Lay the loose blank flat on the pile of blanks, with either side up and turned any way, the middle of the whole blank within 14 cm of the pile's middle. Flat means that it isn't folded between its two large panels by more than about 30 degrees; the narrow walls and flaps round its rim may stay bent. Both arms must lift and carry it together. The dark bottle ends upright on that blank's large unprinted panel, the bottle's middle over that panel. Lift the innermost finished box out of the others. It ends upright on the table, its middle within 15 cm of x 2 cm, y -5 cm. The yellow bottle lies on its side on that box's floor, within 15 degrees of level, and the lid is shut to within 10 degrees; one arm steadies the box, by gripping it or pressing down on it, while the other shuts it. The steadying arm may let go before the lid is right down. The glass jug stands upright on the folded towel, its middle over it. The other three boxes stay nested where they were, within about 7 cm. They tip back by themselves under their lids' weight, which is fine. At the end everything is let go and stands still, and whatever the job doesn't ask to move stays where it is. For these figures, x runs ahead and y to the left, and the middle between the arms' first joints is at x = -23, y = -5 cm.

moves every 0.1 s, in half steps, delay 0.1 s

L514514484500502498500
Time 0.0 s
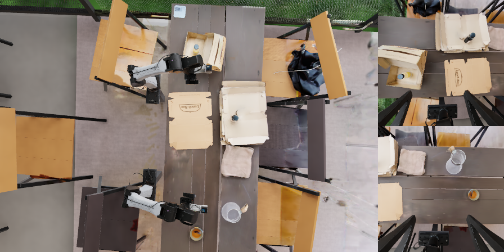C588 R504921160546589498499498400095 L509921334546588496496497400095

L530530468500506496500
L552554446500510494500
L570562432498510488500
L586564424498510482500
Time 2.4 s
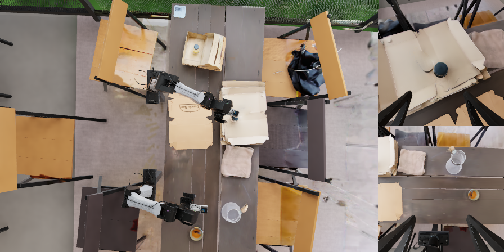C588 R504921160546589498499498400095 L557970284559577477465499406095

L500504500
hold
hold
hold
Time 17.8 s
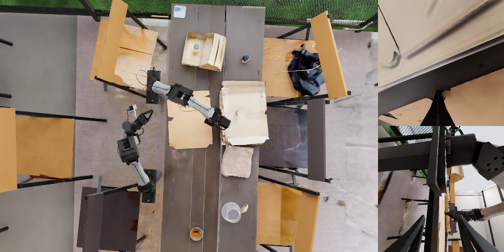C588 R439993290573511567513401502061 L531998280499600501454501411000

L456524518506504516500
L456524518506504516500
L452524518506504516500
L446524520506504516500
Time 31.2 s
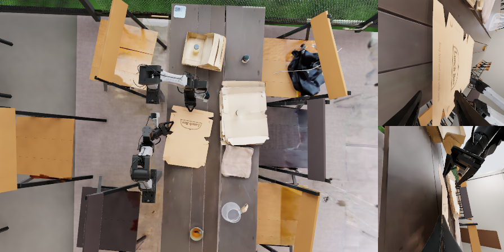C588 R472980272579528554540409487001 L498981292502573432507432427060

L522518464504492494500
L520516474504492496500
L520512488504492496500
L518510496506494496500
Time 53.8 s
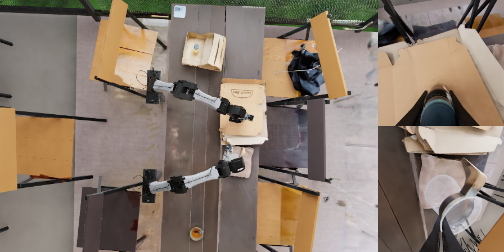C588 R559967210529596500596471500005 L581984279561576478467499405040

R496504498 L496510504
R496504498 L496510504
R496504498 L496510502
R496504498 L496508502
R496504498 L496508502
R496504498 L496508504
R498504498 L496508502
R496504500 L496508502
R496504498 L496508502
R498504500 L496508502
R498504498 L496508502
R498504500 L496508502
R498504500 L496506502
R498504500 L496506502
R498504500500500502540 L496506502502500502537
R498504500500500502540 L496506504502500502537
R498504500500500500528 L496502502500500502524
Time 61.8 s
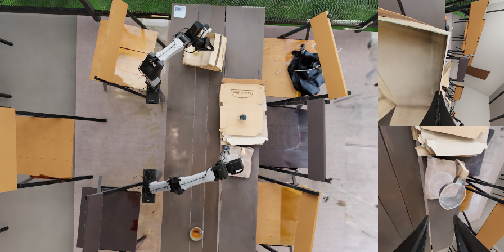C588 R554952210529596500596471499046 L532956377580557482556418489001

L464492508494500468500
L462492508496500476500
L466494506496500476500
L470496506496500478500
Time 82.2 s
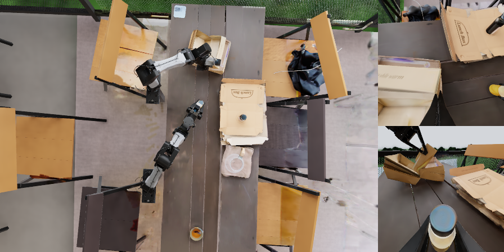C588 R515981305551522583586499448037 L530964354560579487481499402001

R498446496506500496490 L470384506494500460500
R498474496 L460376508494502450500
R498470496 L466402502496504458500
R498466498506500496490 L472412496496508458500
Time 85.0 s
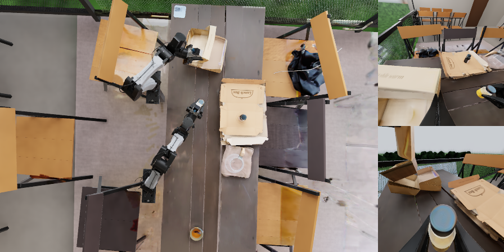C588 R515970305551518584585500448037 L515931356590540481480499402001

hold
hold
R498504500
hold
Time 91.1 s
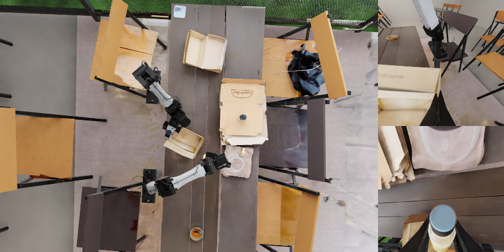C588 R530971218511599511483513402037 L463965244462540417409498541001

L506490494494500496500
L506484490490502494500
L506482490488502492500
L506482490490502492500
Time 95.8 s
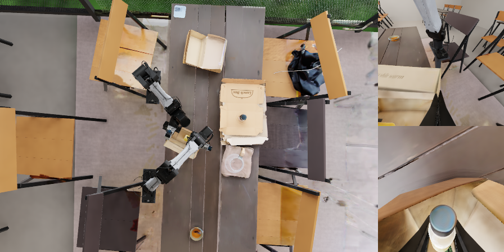C588 R500985244483598502459495409037 L463964244463539416408500540001

R496548488
R496542488
R496536488
R496534488
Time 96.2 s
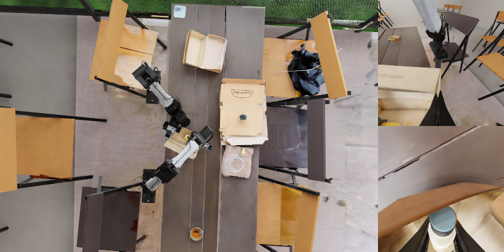C588 R500990244483599503459495409037 L463964244463539416408500540001

R494536486496502504490
R494538486496502504490
R494536486496502504490
R494532486496502504490
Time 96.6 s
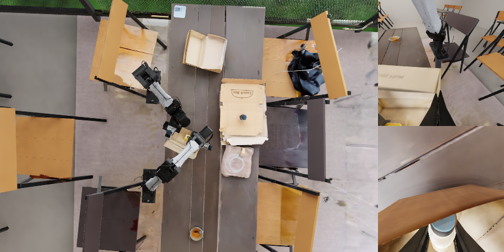C588 R500992245484599503459496409037 L464964244463539416408500540001

R494528486494502506490 L498504502
R494528486494502506490 L498504502
R494526486494502506490 L498504502
R494524486496502504490 L498504502
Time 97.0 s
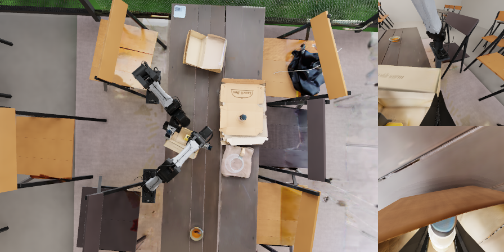C588 R500993245483599503459496409037 L464963244464539415408500540001

R494520486496502504490 L498506502
R494514488 L498506502
R496508492 L498508502
R496504494 L498510502
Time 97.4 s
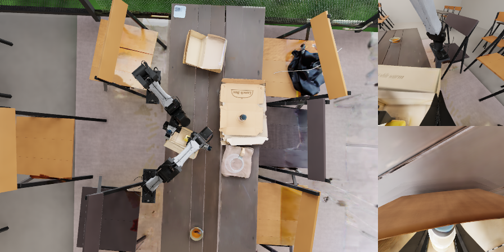C588 R500996244482598502459494409037 L464963244463538415408500540001

R496502496 L498510502
R498502496 L498510502
L498510502
L498510502
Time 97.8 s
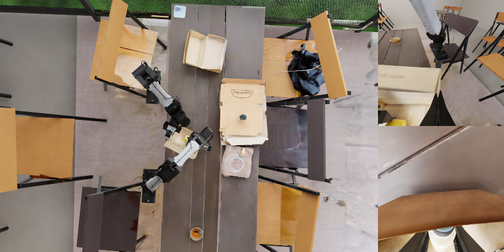C588 R500996243481598502458494409037 L464963244463538415408501540001

R498498498498500500520 L498510502504500502540
R498498498498500500520 L498508502504500502540
R498496498500500500514 L500506502504500502525
R500494500
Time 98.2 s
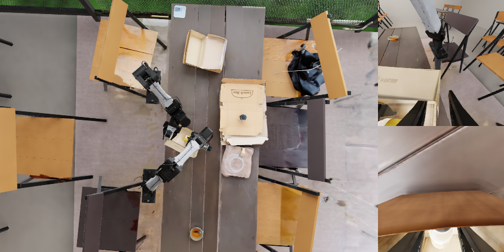C588 R499997243481598501458493409056 L463964244463539416408499540039

R500494500 L502496500
R500494500 L502494498
R500466500 L514480522
R500436500 L524466544
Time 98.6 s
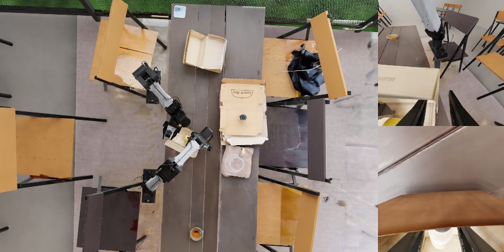C588 R499997243481598501458493409056 L463965244462540417409498540040

R498386498502496498500 L538442564498494510461
R502340500506494494500 L542416570496490522461
R494310490514478488460 L530424552498486540483
R482302476518464486460 L516442532502482556500
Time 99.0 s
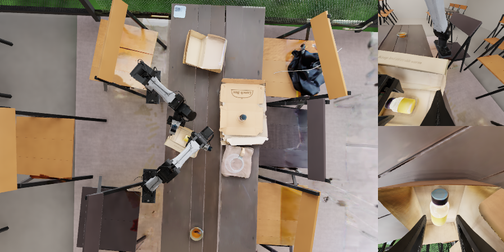C588 R500984243481598501460493409047 L472959253468540414406494533000

R468312458520450484464 L510472516502478566500
R464324452522440482483 L518486510502472570500
R462352450522436480500 L528500506502468572500
R462376452522432478500 L532510506504466574500
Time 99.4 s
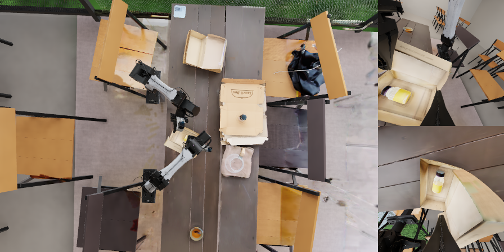C588 R496954238489599510485508402000 L475957256470534411408464517000

R460404456522430474500 L536512502502466572500
R462422458522428472500 L540508502502464568500
R462442458522428470500 L542508502500464568500
R466454462522428466500 L544506502500464566500
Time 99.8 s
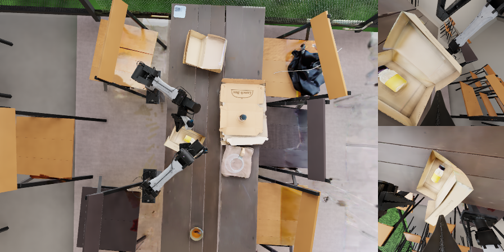C588 R490943231496599515514516402000 L479961257476531408423437499000

R468468468522428464500 L544508502500464566500
R472474476524428460500 L546510502500464564500
R478490480524428456500 L548518502500464564500
R480502484524428454500 L550528502502462562500
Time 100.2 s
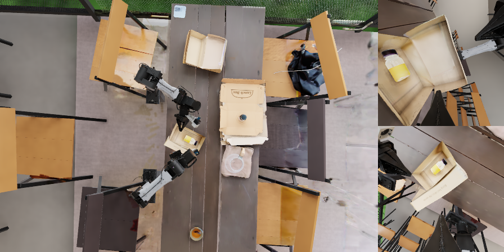C588 R481941221502598521551517416000 L485967258484527405454413483000

R482530486522428452500 L550542504504462560500
R488548492522430450500 L552550504504462556500
R494570502522432448500 L548548502502466546500
R502576512524434446500 L542542500502470536500
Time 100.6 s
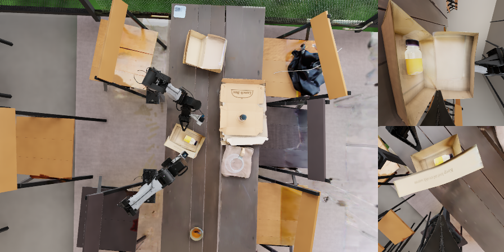C588 R475951214508596527575512434000 L489976258490528404484405474000

R524564540524450456500 L532530494498478520500
R542546564522466464500 L526524492496484508500
R550510568522480472500 L516524488496490500500
R542490556520488478500 L510522486496494496500
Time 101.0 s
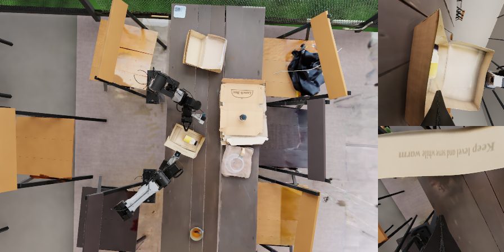C588 R473966214513594532588504453000 L492984258495529404501404471000

R530476540518494482500 L508510486496496494500
R522472532516494484500 L508498490496496494500
R516476526514494488500 L508498498498496496500
R514476522514496488500 L506498500
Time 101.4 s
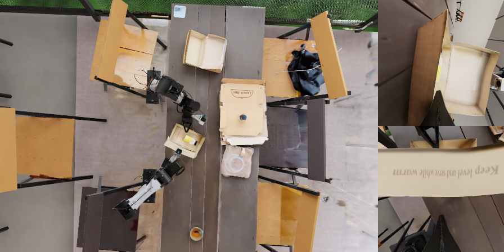C588 R476967217516592535589501455000 L493986256497528404500404472000

R510478520512496490500 L504498500
R506484514508498494500 L504500500
R502490510
R502496506
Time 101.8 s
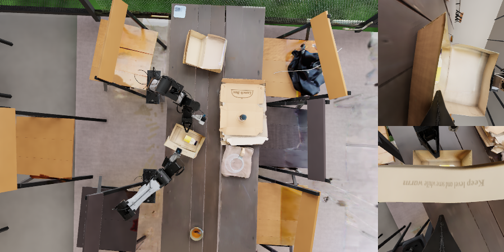C588 R477965220520590539590499456000 L493986256498528404499404472000

R502496502
hold
hold
hold
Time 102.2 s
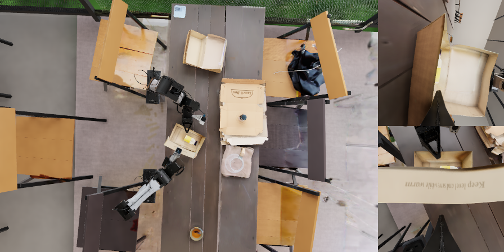C588 R477964220520590540590500457000 L493986256498528404499404472000

hold
hold
hold
hold
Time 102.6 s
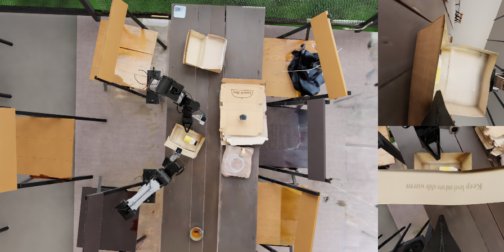C588 R478964220520589540590500457000 L493986256498528404499404472000

L500506500
L500512500
L500510500
L500510502
L500512502
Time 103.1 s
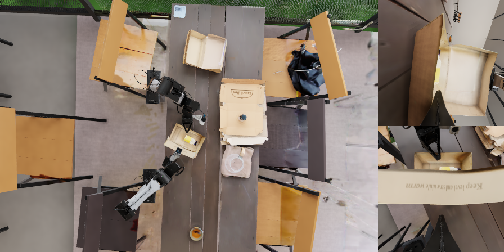C588 R478964220520589540590500457000 L494986256498526404497404474000

L500512502
L498512502
L500512502504498506500
L500512502504498506500
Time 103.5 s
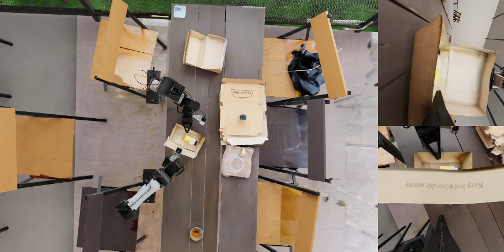C588 R477964220519590540590500457000 L494986256498526403497403474000

L500510502504498506500
L500510502
R512492522 L500510502
R524484542500498500500 L498510502
R536478566 L498510502
R540478576 L498510502
R534484564 L498510502
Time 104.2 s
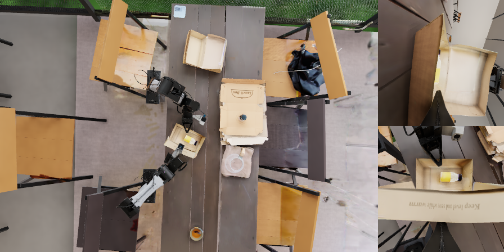C588 R481962227517590539591501459000 L494986256498526403497403474000

R538494564504506496500 L498510502
R540502566504506496500 L498510502
R538504562504506496500 L498510502
R540516566504506494500 L498510502
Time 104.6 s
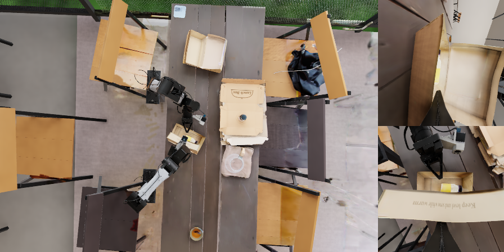C588 R485962237516591539591502460000 L494986256498526403497403474000

R540524568504506494500 L498510502
R536524560504506494500 L498510502
R534526554504504494500 L498510502
R530526546504506494500 L498510502
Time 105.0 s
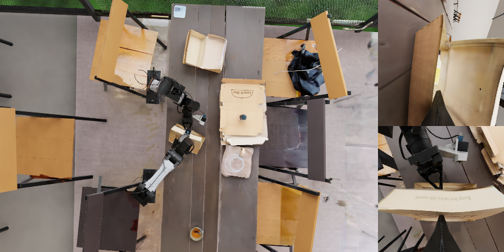C588 R490967246515591539591502459000 L494986256498526403497403474000

R526520538504504492500 L498496500
R520516530504504494500 L496484498
R516508518504504494500 L500472518502498504540
R514506514504504494500 L504462538502500500540
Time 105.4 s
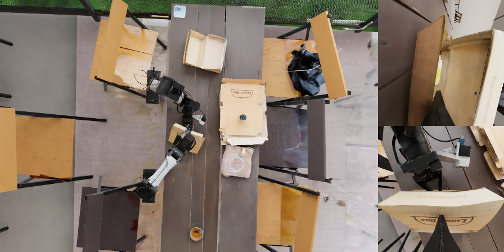C588 R492970251516590539591501459000 L494985256498527404499404473007

R512510512502504496500 L502464564500500500526
R500500500500500500500 L500500500500500500500
R500500500 L500500500500500500500
R498492498 L496496488
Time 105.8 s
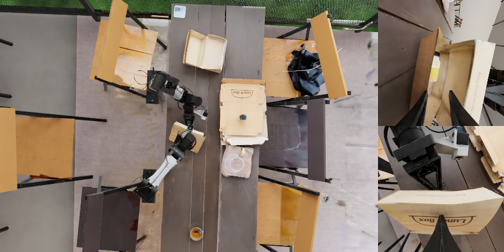C588 R493969252517590541591501459000 L496983261501529404502404471040

R498490500 L508474502494500490500
R500490498 L510470500494500488500
R500490498 L510470500492500488500
R500490498 L510470500492500488500
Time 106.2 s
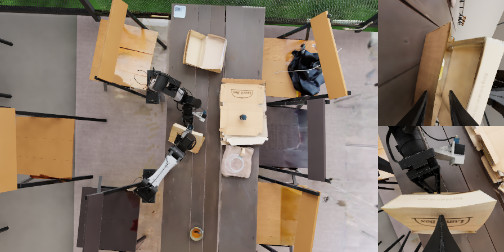C588 R493969252517590541591501459000 L494986260499531405505405469040

R498490500 L510468498492502486500
R498492498 L508470498492502488500
R500494498 L504476498494502490500
L500486498496502494500
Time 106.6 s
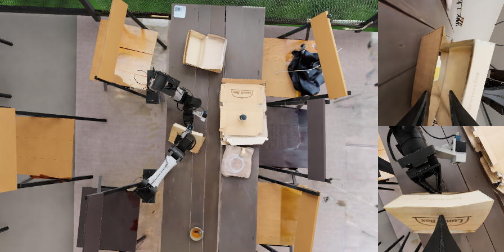C588 R493968252518589542591501459000 L496983261501530404502404470040

R498504498 L498492498
R498506500 L496496498
R498506498 L496498500
R500506498
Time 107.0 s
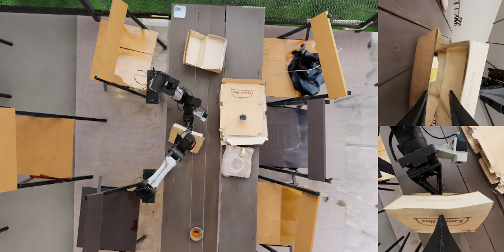C588 R493967252518589542591501459000 L496982260502528404500404472040

R500506498
hold
hold
hold
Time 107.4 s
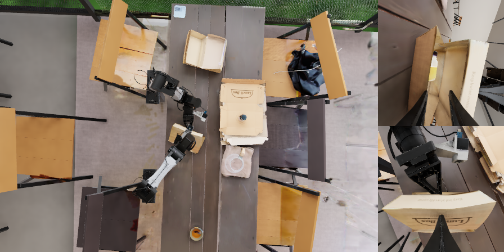C588 R493968252518589542591501459000 L496981260501528404499404472040

hold
R500500502500500500540 L500500528
R500500502500500500540 L500498556
R500500500498500500540 L498488578
R500500500498500500540 L488480582
R500500500500500500540 L480484560502508506500
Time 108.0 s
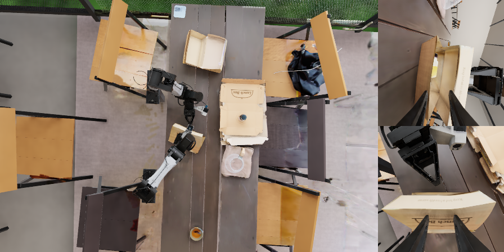C588 R493968252518589542591501459056 L498979270506527404498404473040

R502514506498500500460 L478480550502510508500
R502528510498500498460 L476480548500512510500
R504548514498500498460 L476486536500508510500
R502568512498500498464 L474492518498508510500
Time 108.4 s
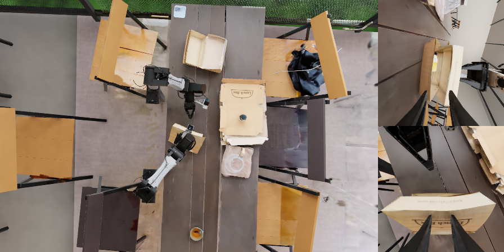C588 R493968253519589542591500459034 L499975279505528404496404472040

R502574506498502500468 L468500502498508510500
R504568504498502498494 L480498498498506508500
R506552504 L490496498498504506500
R506542504 L494496498
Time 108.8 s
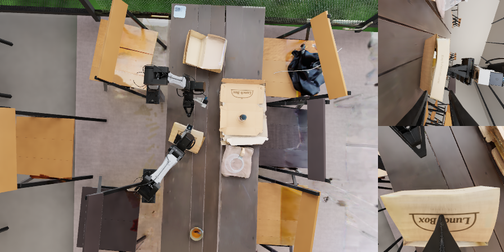C588 R492979252517590541592501460000 L496975280502528404498404471040

R504538502 L498494498
R504538502 L502496498
R504538500
R504538500
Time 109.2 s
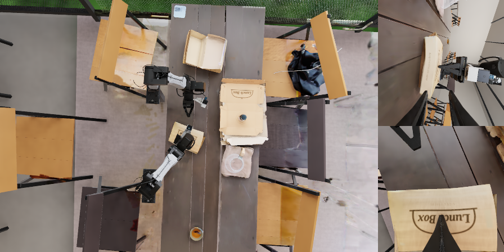C588 R492984252518589542592500460000 L496974280501528404498404472040

R502528500
R504520500
R500520496
R500520496
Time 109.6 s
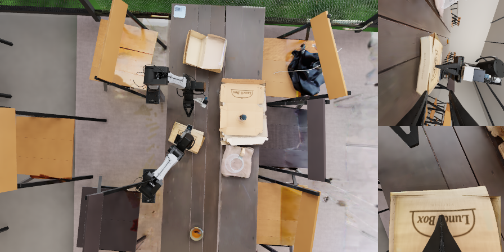C588 R493985253520588543592499460000 L496974280501527404499404473040

R496500488
R494478482
R488452472496502502540
R484426464496502502540
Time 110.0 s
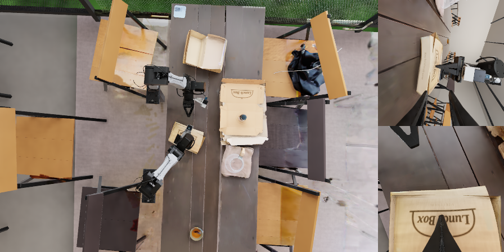C588 R492985252519589542592500460008 L496974280501527404499404473040

R488418470500502500540
R490416468500500498540
R488428462498500500540
R484438456496500502528
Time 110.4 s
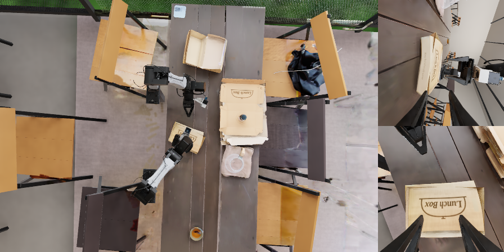C588 R490975248520589542591499459074 L496974280501527404499404473040

R486448466498500502512
R486454472
R488458478
R490460480
